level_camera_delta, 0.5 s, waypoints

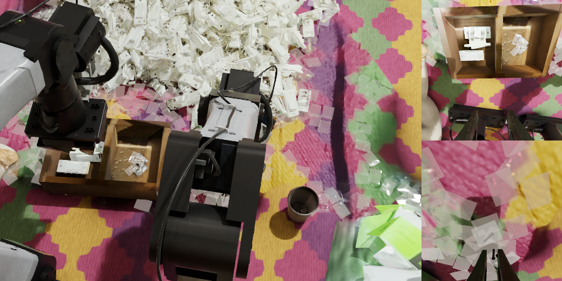R 30 849 366, 0 100 0, 80 0 -60, 14. L -199 707 366, 0 100 -2, 100 0 -9, 34. Camera 870, 0 88 47, 100 0 0

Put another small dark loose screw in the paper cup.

R500508496496500500501 L500500500500500500501
